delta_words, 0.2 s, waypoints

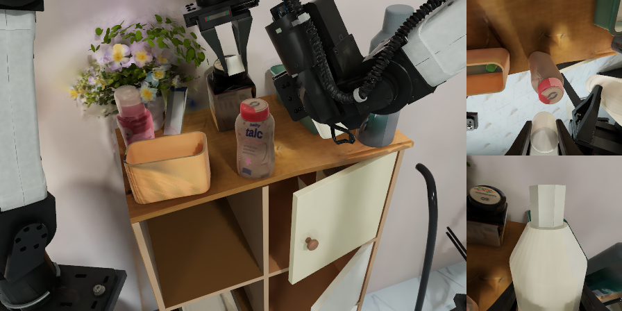R 105 257 538, 7 31 95, 90 -43 8, 54. L -13 220 526, 19 98 -7, 96 -17 20, 25. Camera 428, -4 60 80, 100 6 0

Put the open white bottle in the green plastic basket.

R away 40 tipnear 10 ccw 1 tipleft 2 close 40 L left 50 down 30 near 20 tipaway 1 cw 8 tipleft 9 close 25
